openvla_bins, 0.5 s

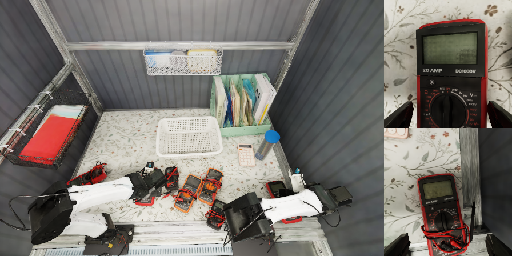R 423 281 722, 17 19 97, 98 -8 -15, 87. L -219 286 841, -18 22 96, 98 16 15, 87. Camera 873, 0 -63 -78

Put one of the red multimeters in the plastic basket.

128 139 137 126 123 109 255 127 131 131 128 128 128 255
